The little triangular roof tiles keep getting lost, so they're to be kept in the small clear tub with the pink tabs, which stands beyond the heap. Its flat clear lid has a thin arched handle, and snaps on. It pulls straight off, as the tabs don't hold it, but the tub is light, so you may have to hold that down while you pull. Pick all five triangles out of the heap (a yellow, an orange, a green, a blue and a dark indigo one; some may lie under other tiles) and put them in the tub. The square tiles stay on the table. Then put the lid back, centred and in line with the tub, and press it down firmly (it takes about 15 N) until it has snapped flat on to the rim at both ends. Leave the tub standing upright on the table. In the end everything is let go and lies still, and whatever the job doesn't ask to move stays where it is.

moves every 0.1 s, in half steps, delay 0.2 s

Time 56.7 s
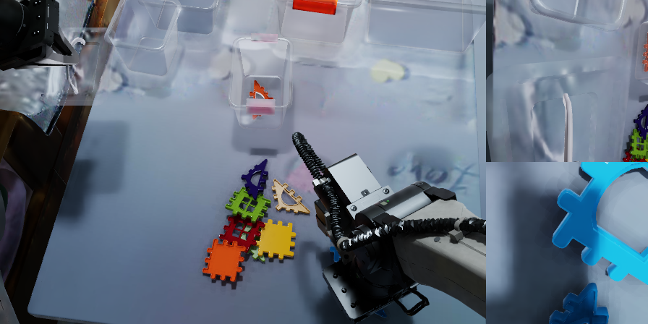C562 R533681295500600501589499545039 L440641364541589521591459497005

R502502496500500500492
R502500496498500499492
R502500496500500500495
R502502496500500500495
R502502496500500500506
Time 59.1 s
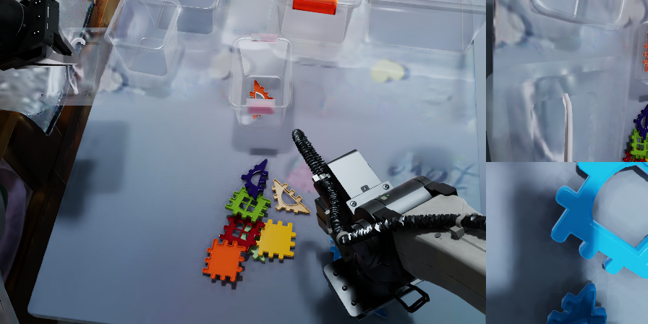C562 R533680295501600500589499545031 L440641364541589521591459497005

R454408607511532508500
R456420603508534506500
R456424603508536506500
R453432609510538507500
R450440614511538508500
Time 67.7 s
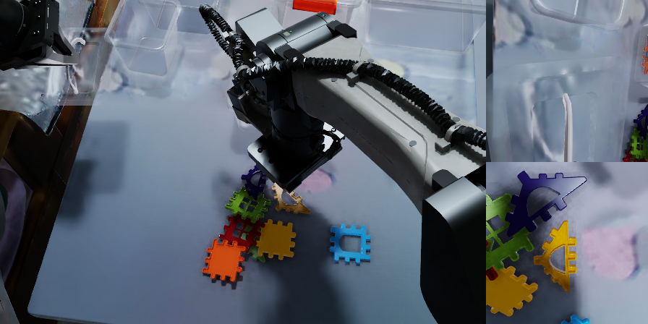C562 R512663330502600502575497566040 L440641364541589521591459497005

R500502496
R501504498
R501504498
R503504499
R503504499
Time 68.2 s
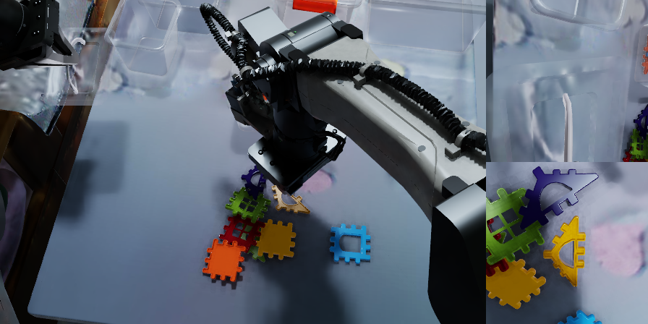C562 R511662329500600501574499567040 L440641364541589521591459497005

R503504499
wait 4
R497524501499502497506
R492546502499502497506
R491564504
R488576510
R489578512
R490578515
R490566515
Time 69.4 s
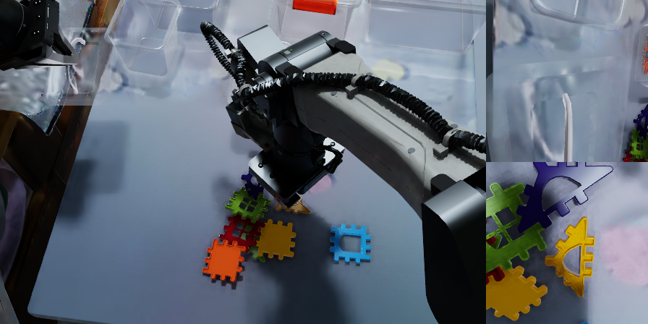C562 R511667327501600500574499567046 L440641364541589521591459497005

R491556513
R492548511
R494544511
R495542509
R496542507
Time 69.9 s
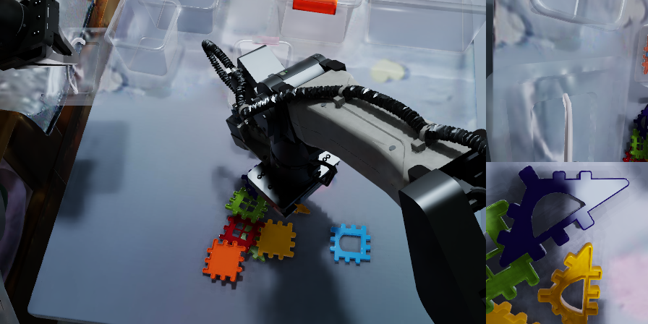C562 R511676328500600501574499567046 L440641364541589521591459497005

R497536505
R498532504
R498528504
R499526502
R499526502
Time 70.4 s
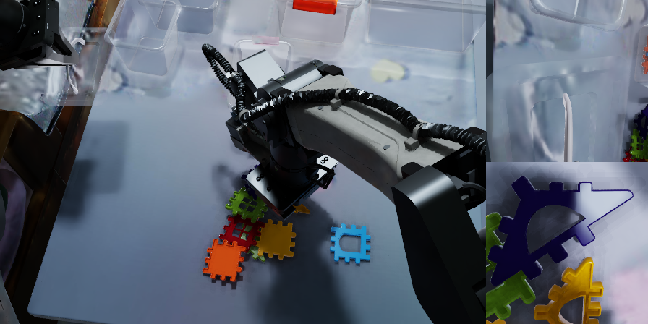C562 R510679329500600502574499567046 L440641364541589521591459497005

R499526502497504496500
R499522502
R499512502
R501504503
R499504502
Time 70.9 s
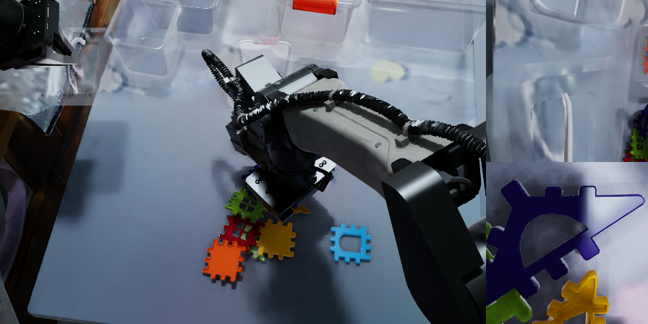C562 R510681328501600501575499567046 L440641364541589521591459497005

R499504502
R499504502
R500504500
R500504500
R500504500
R500504500
R500504500
R500504500
R500504500500500500495
R500504500500500500495
R500504500498500499492
R501504498498500499492
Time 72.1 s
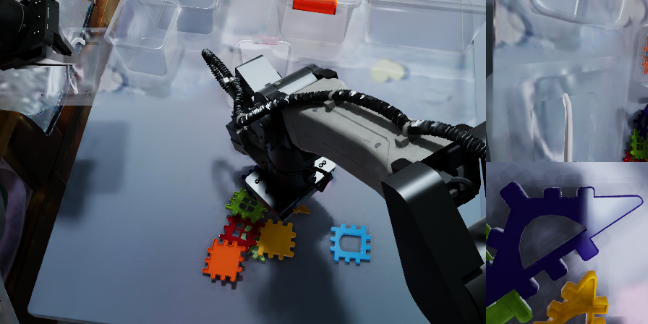C562 R510681328501600501575499566043 L440641364541589521591459497005

R503504499498500499492
R503504499498500499492
R503504499498500499492
R504504497498500499492
R504504497498500499492
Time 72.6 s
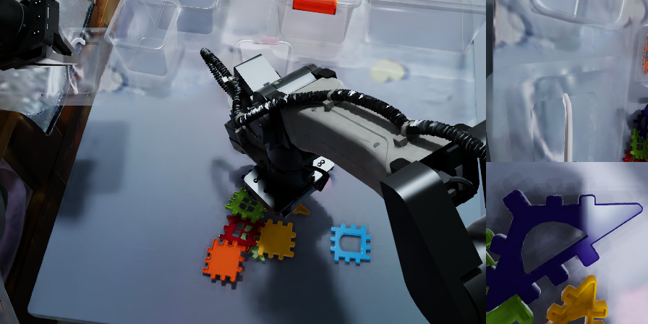C562 R510681329500600501575499566031 L440641364541589521591459497005

R504504497498500499495
R504504497498500499506
R504504497
R504504497
R504504497
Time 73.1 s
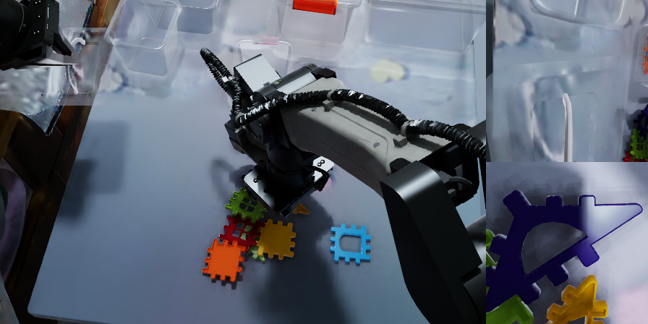C562 R510681329500600501575499566031 L440641364541589521591459497005

R504504497
R504504497
R504504497
R504504497
R504504497
R504504497
R504504497
R504504497
R504504497
R504504497
R504492497
R504480497
R501458503500504500500
R501434507502508501500
R495396527507526508500
R493366542511542513500
R488352564517558518500
R491352577518568521500
R489386596516576525500
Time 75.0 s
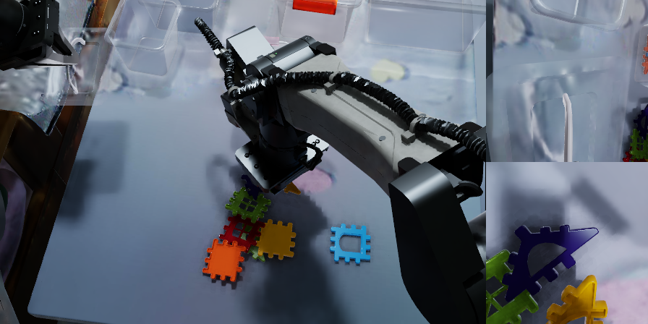C562 R506671336497600507582499558031 L440641364541589521591459497005

R485428608514580525500
R486470603507576524500
R487488597507570522500
R492482578506556519500
R496468563509546516500
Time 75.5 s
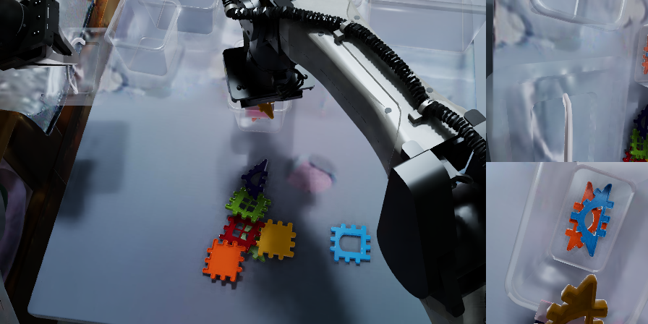C562 R500657357489596524597506522031 L440641364541589521591459497005

R507464533506530510500
R513466514503520506500
R521466500502512501500
R518464500502508501500
R518462500504506500500
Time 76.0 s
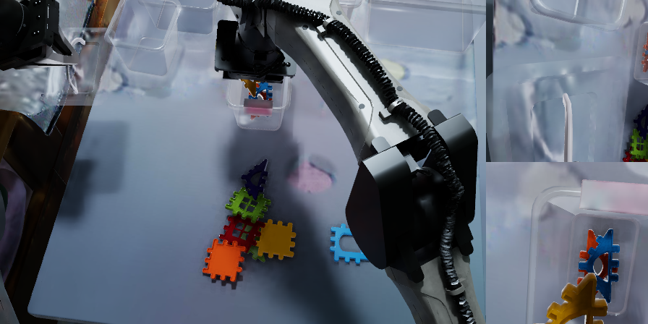C562 R495659369487595529599515498031 L440641364541589521591459497005

R517462502504504500500
R517468502
R512468502
R508470502506502501500
R502474501
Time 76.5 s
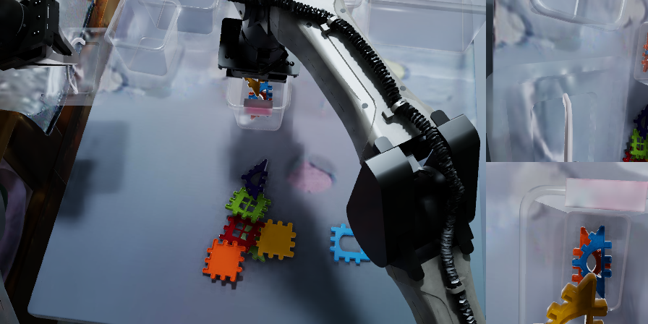C562 R497659369488595528599515494031 L440641364541589521591459497005

R498476499
R499478497
R499484497
R499494497
R499504497
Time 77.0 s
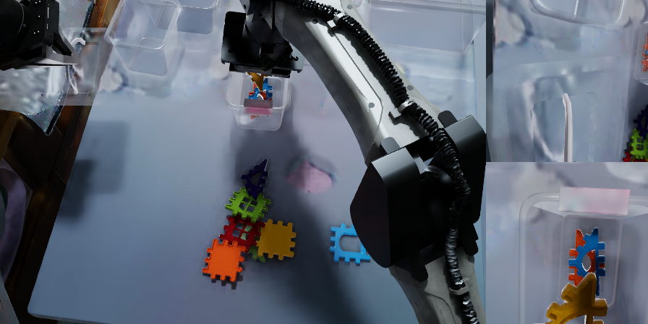C562 R498655369488595530599515494031 L440641364541589521591459497005

R499508497
R498506499
R496500503
R496498503
R496498503
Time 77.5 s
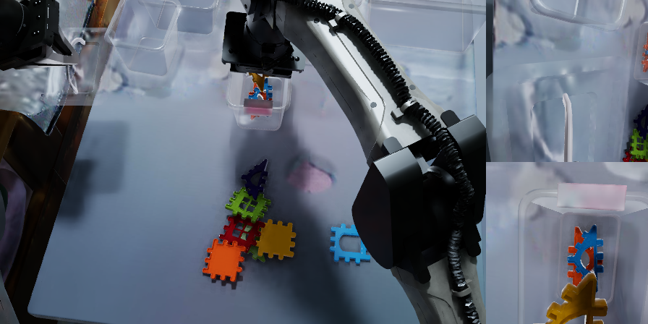C562 R498655369488595530599514494031 L440641364541589521591459497005

R496498503
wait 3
R500528509502502492500
R501560514502504483500
R502584517502506479500
R498606517499504477500
R496618516494502481500
R497620514491502486500
R498594512493502492500
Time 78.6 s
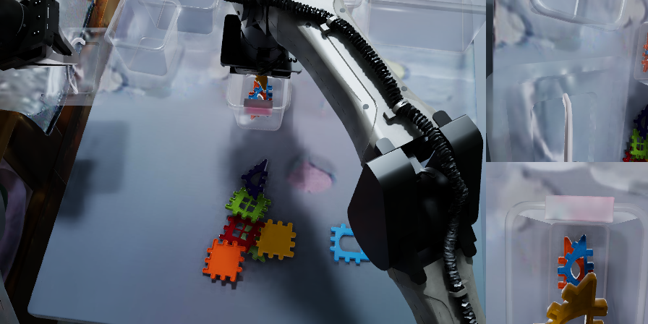C562 R499659370496594533599507492031 L440641364541589521591459497005

R499566511
R499554506
R499554506
R500554504
R501554503496500495500
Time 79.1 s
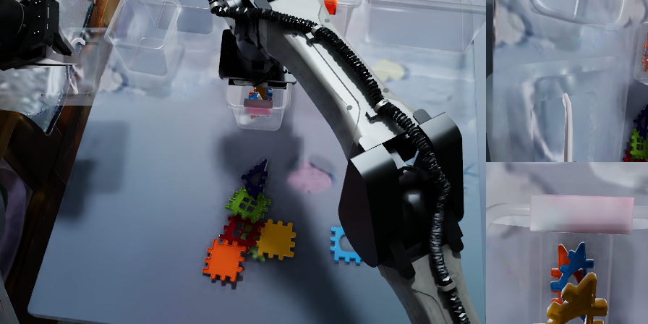C562 R499665371499595532599504491031 L440641364541589521591459497005

R500550500496500495500
R501540498
R497520501
hold
R497494501
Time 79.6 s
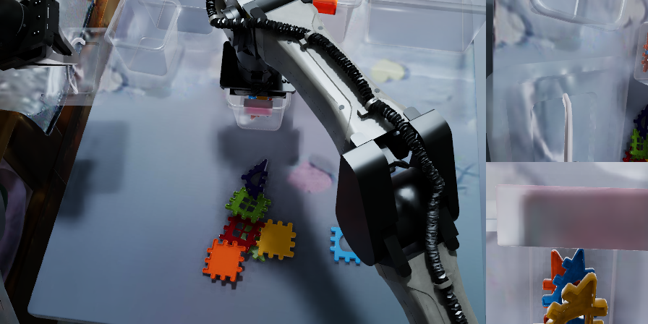C562 R500672372501595530600502490031 L440641364541589521591459497005

R498494499
R499494497
R499494497
R499494497
R499494497
R499496497
R501496498
R501494498
R500494500
R500494500
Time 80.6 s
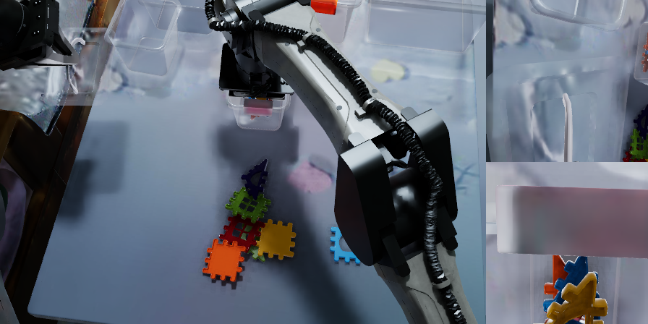C562 R499673372501595530600502491031 L440641364541589521591459497005

R500494500
R500494500500500500514
R500494500500500500511
R499462497504500500506
R498432495509500500500
R499396493514500499500
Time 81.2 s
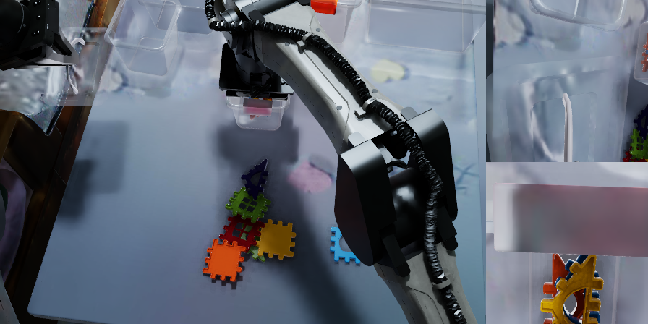C562 R499673372501595530600502491038 L440641364541589521591459497005

R497360489521500500500
R497348476522502501500
R501354460518502500500
R503376443512504499500
R506406433506506497500
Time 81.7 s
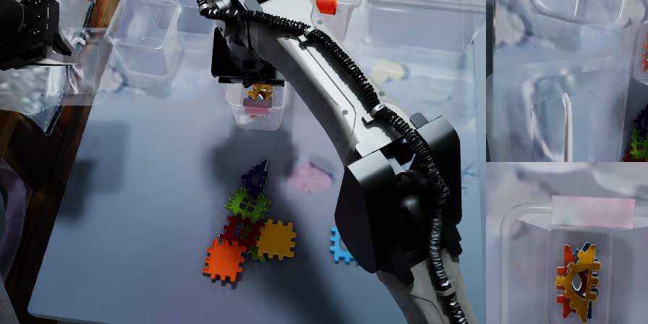C562 R497659371501593538600502491040 L440641364541589521591459497005

R507440420503508495500
R505454414503510495500
R503486406507514495500
R497508408517516498500
R495544411523520499500
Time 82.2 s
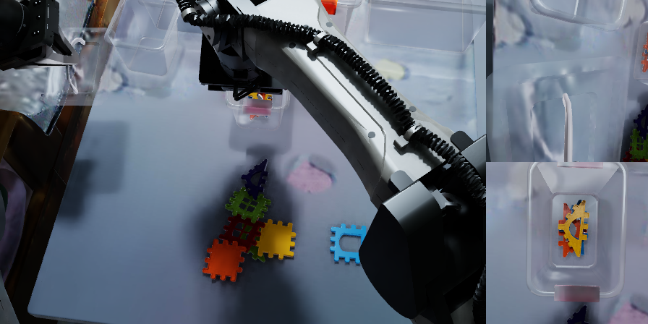C562 R497646355505592540599499490040 L440641364541589521591459497005

R485562426530522503500
R481562447536522505500
R481558460535522507500
R485534478533522511500
R485516490530520512500
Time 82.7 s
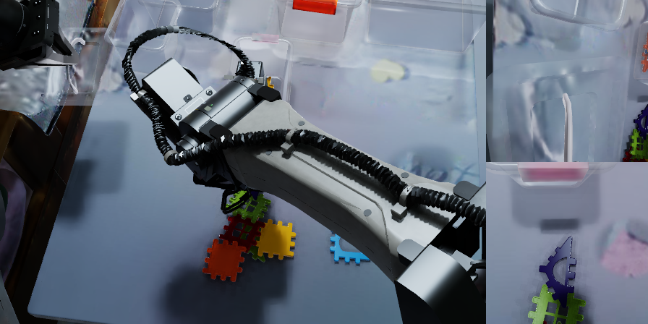C562 R497661332516589543598490483040 L440641364541589521591459497005

R491492504526516511500
R495480513519510510500
R499474515516506508500
R501476514512504507500
R504480509509504505500
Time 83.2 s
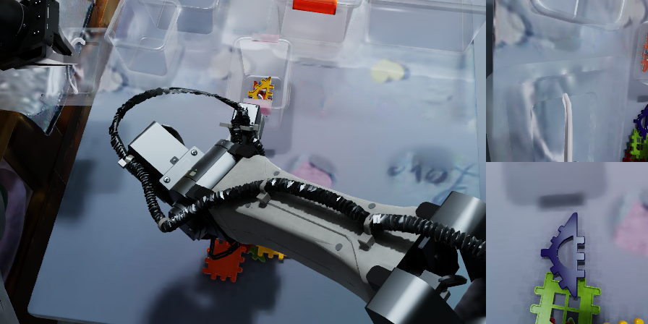C562 R495668328518585550597494475040 L440641364541589521591459497005

R505482507508504502500
R505484507506502501500
R504490505
R503496504
hold
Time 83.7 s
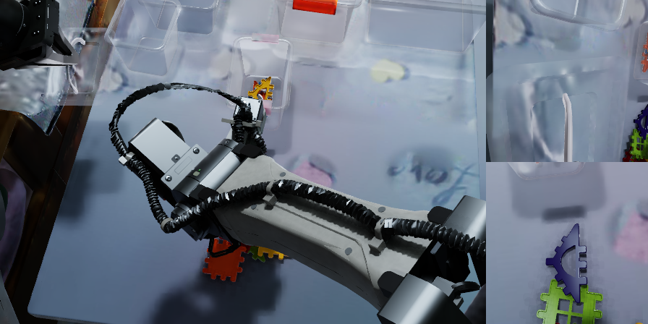C562 R495666329517583553596498474040 L440641364541589521591459497005

hold
hold
R502520513498500499515
R505538525498500499515
R507556538498498499508
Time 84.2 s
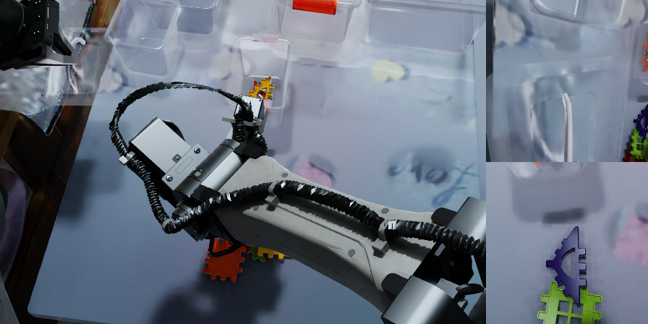C562 R495665329516582554596498474043 L440641364541589521591459497005

R511576542
R510586537494496494500
R506586531491494495500
R501572523493494496500
R499562520492494498500
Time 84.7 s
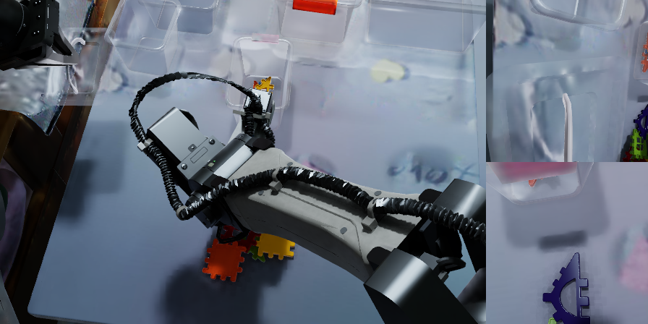C562 R497671336517581556596500472054 L440641364541589521591459497005

R498558512492494498500
R500556509490494497500
R499554506490494497500
R501554503489496499500
R500550500489496499500
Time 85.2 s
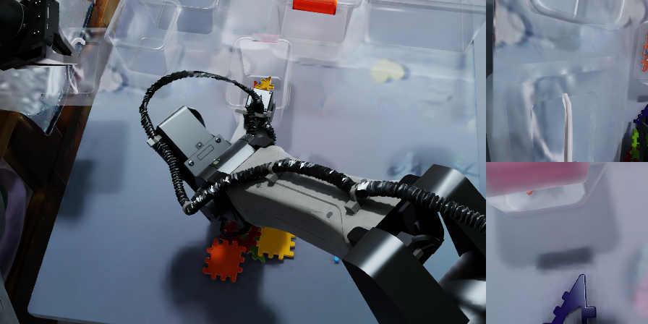C562 R497675340517580557596500472054 L440641364541589521591459497005

R501548498488496498500
R500546496488494496500
R501546494488494496500
R499544493488494496500
R499544493488496498500
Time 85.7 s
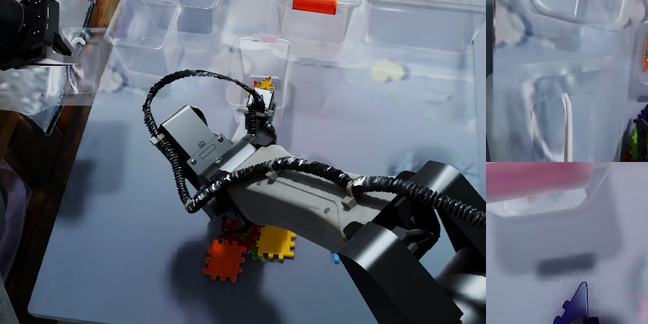C562 R497676341516580558596501472054 L440641364541589521591459497005

R501538494488496496500
R500522496494498499500
R499506497
R499506497
R502506496
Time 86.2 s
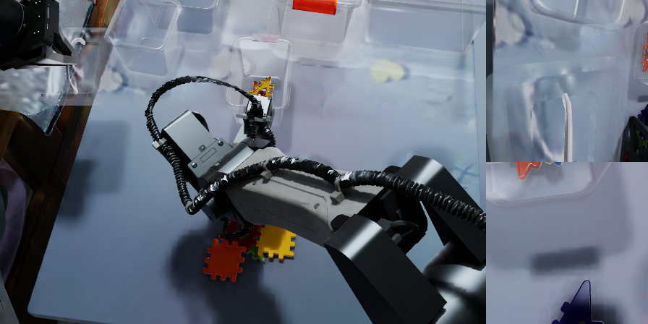C562 R497681341516582555596498473054 L440641364541589521591459497005

R502506496
R502506496
R502506496
R502506496
R502506496
R502506496
R502506496
R502506496496500498495
R502506496498500499495
R502504496496500498492
R504504497496500498492
R505504496497500496492
R504504497498500499492
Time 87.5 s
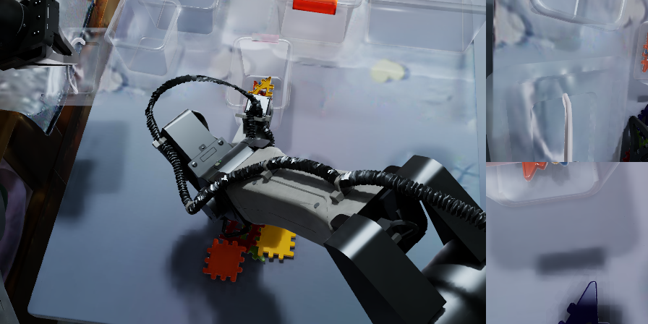C562 R496681341515582555597500474046 L440641364541589521591459497005

R504504497498500499492
R504502497498500499492
R505504496496500498492
R503504495496500498492
R505504496496500498492
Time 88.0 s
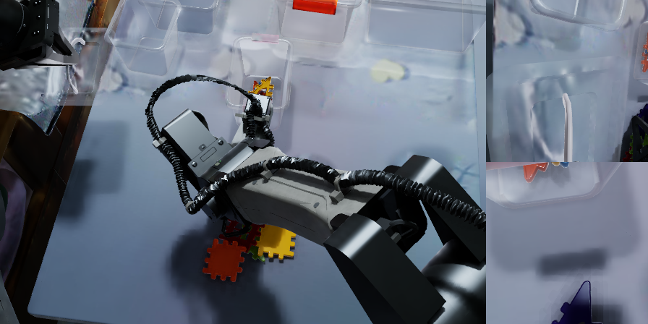C562 R496681341515582555597500474033 L440641364541589521591459497005

R505502496496500498495
R505502496496500498495
R505504496496500498506
R505502496
R503502495
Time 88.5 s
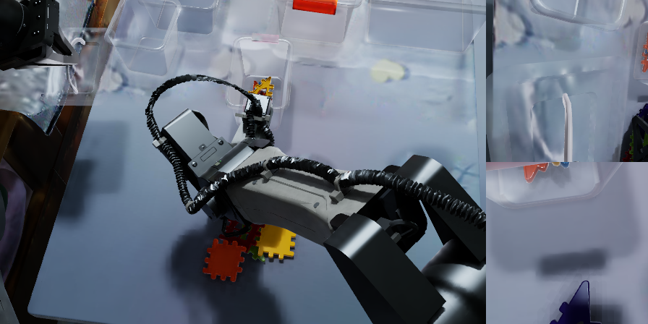C562 R496681341515582555597500474031 L440641364541589521591459497005

R503502495
R505502496
R505502496
R505502496
R505502496
R505502496
R504502497
R504502497
R504502497
R502502496
R502490496
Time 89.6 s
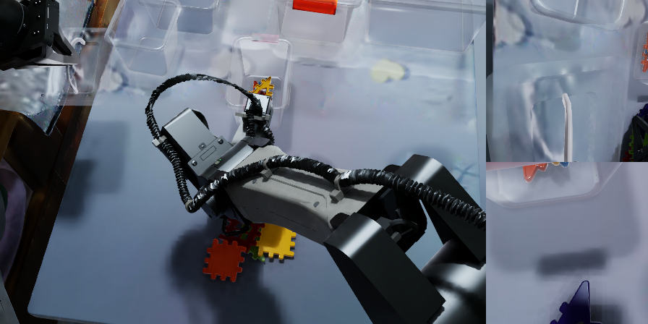C562 R496681341515582555597500474031 L440641364541589521591459497005

R502478496
R501456498
R500432500
R495388504501496507500
R489346512503494515500
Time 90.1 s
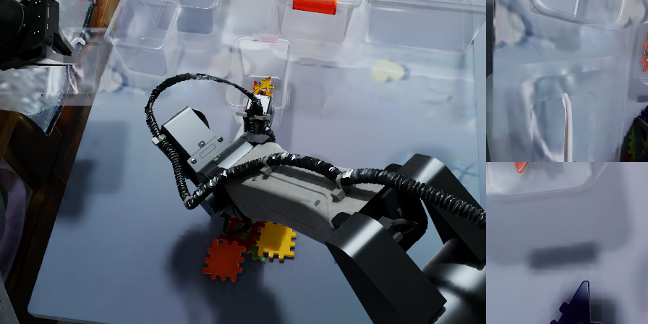C562 R497681340517584552597497474031 L440641364541589521591459497005

R480306537505490525500
R473276556509488534500
R474320599505484537500
R482382622498478538500
R487442631494476533500
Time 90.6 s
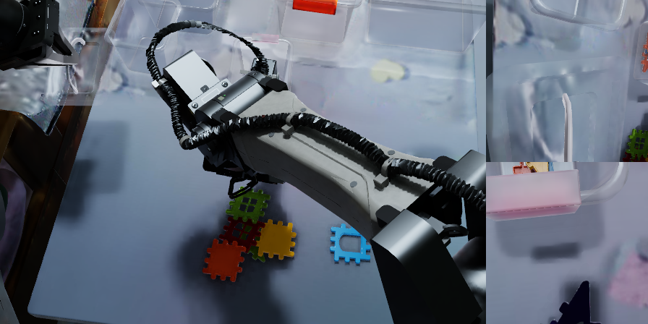C562 R499663342512591540597497478031 L440641364541589521591459497005

R483492625488474527500
R475498593490474522500
R467476575499476522500
R467450544508482518500
R470440527515488515500
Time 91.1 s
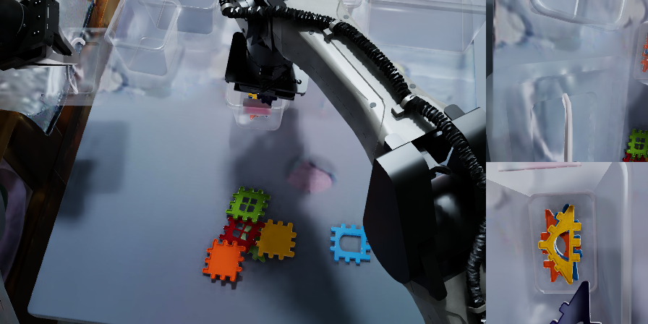C562 R502661365496596527598509483031 L440641364541589521591459497005

R474444515518492509500
R474446523520494509500
R474444531525496509500
R473442533527496510500
R478450533525498509500
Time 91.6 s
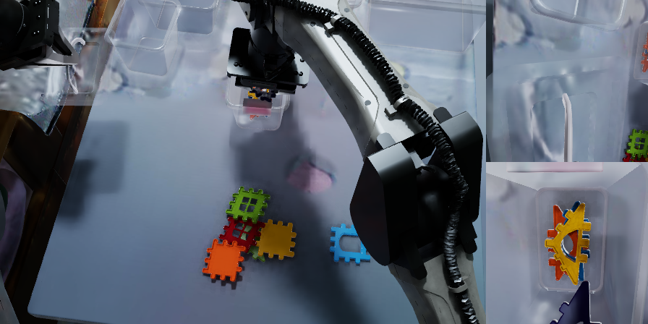C562 R501661365492597521599511488031 L440641364541589521591459497005

R480456528520498509500
R480458528520498509500
R482458525519498508500
R486466518515500506500
R493470512512500504500
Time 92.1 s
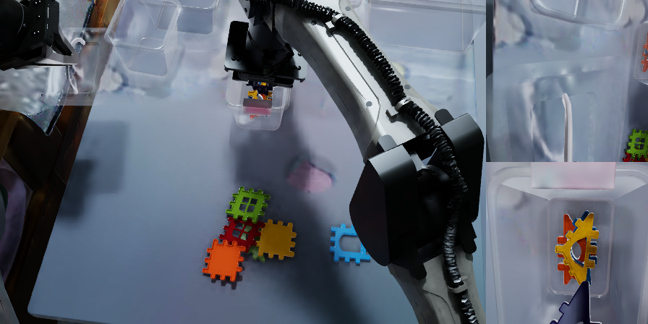C562 R500659366490597524599513489031 L440641364541589521591459497005

R498476508507500504500
R503488504
R504502500
R505508498
R505510498
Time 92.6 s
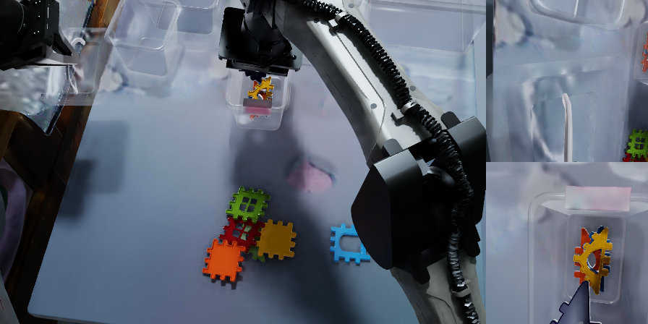C562 R497654369486594531598517491031 L440641364541589521591459497005

R505510498
R504508497
R502508496
R502508496
R502508496
R502508496
R502508496
R508518502505506482500
R519528508513510466500
R520558513510510464500
R513580514502508471500
R508576523500506482500
R510590524496508486500
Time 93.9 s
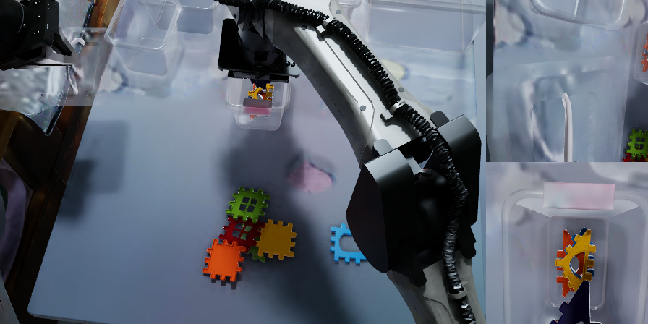C562 R499658369497594533599506491031 L440641364541589521591459497005

R508592520493506487500
R507580517494506490500
R508554515498506492500
R510538507498506492500
R513530505498506492500
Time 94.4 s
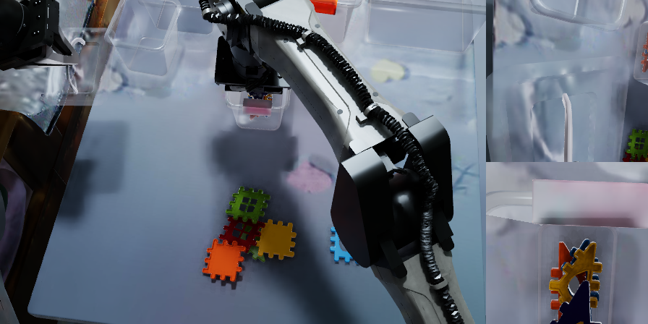C562 R498668371502595531600501491031 L440641364541589521591459497005

R512530502498506492500
R514538499493506492500
R515540497493506492500
R514536496493504492500
R513524493494504494500
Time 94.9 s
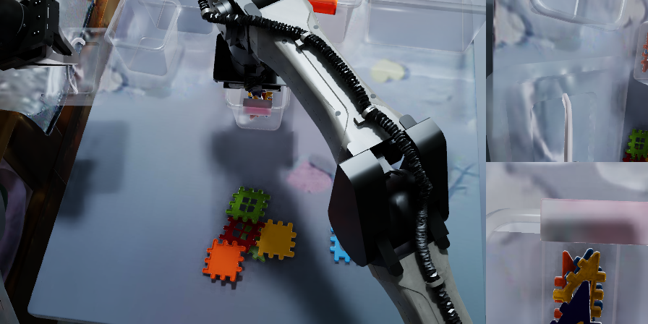C562 R498668372502595532600502491031 L440641364541589521591459497005

R510514494496504495500
R507508495
R506508497
R504504497
hold
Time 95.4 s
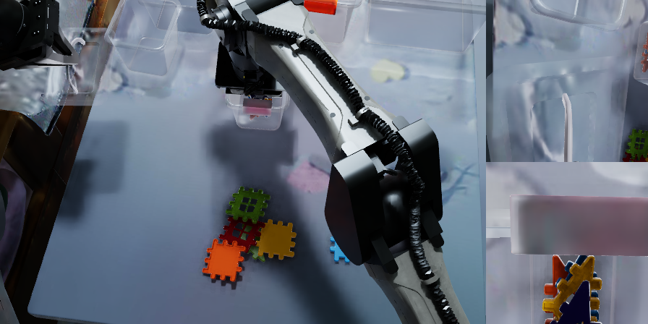C562 R499672372505595531599498489031 L440641364541589521591459497005

hold
hold
R500498500500500500514
R500500500500500500510
R499468497506500501506
R498438495510498503500
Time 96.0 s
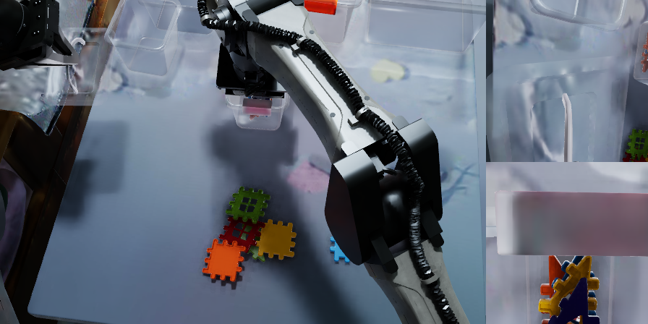C562 R499673372506595530599498488035 L440641364541589521591459497005

R498402492515498501500
R495366493520498504500
R492346480520488504500
R493332467520480504500
R492336448514470503500
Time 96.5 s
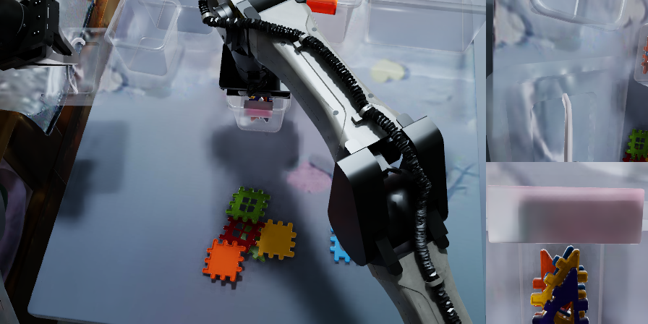C562 R501669370508595530599496488040 L440641364541589521591459497005

R490356434509460500500
R490388422500450496500
R491414411494442494500
R489446397488422493500
R488468382485406494500
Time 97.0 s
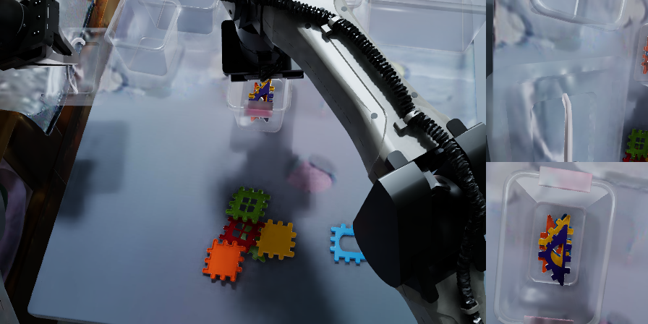C562 R503649362505594534600494503041 L440641364541589521591459497005

R484492378483390493500
R475508385487382500500
R468522394487376502500
R467532396486372504500
R467526410489380508500
